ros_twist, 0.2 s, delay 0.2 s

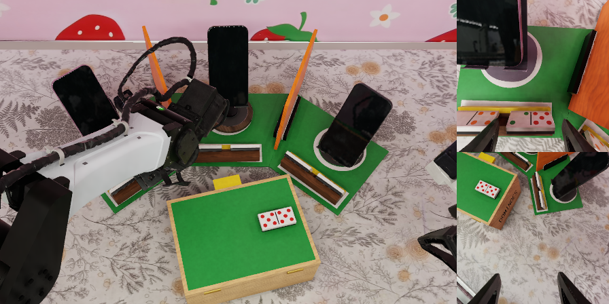R 232 -260 216, 43 37 -82, 64 -77 -1, 62. L 438 141 52, 45 33 -83, 65 -76 4, 68. Camera 6 7 759, 53 0 -85, 0 -100 0

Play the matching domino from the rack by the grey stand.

right_twist: {linear: {x: 0.000, y: 0.000, z: 0.000}, angular: {x: 0.00, y: 0.00, z: 0.00}}
right_gripper: {position: 0.062}
left_twist: {linear: {x: -0.007, y: 0.002, z: -0.027}, angular: {x: 0.04, y: 0.06, z: 0.00}}
left_gripper: {position: 0.068}
